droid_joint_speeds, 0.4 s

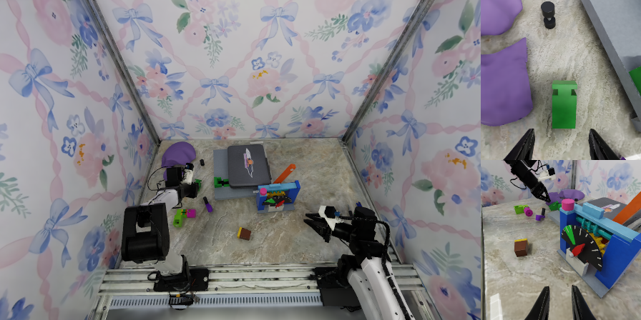R joints -8 28 12 -21 -63 -34, 180 -180 157, 49 83 -26, 86 -51 0, 23. L joints 6 91 44 -6 12 15, 382 310 68, 61 -15 -78, -23 -97 1, 53. Camera -116 85 900, 62 -1 -78, -1 -100 0

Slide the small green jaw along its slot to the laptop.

[0.00, 0.00, 0.00, 0.00, 0.00, 0.00, 0.75, 0.00, -0.01, 0.00, 0.00, 0.00, 0.00, 0.42]
